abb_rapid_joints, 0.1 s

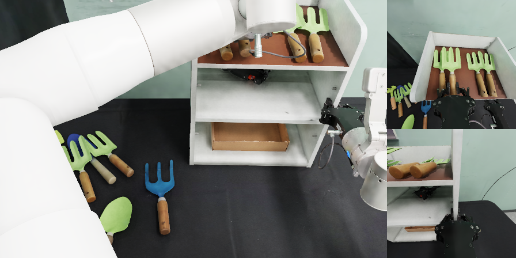R joints 11 13 -27 -111 24 33 -38, 553 -149 216, 98 -5 -21, -5 -100 0, 11. L joints -103 29 88 -93 -140 20 72, 587 66 364, 75 -7 -66, -1 -100 9, 21. Camera 0 197 719, 69 -5 -72, -4 -100 3
T_ROB_R: MoveAbsJ [11.2,12.9,-26.9,-111.2,23.6,32.9,-37.6], vmax, fine, tool0;
T_ROB_R: g_MoveTo 11.1;
T_ROB_L: MoveAbsJ [-102.7,29.0,87.5,-93.2,-139.7,19.9,72.0], vmax, fine, tool0;
T_ROB_L: g_MoveTo 20.9;

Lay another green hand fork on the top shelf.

T_ROB_R: g_MoveTo 0.0;
T_ROB_L: MoveAbsJ [-103.0,28.1,88.4,-91.1,-140.9,20.8,71.2], vmax, fine, tool0;
T_ROB_L: g_MoveTo 0.0;
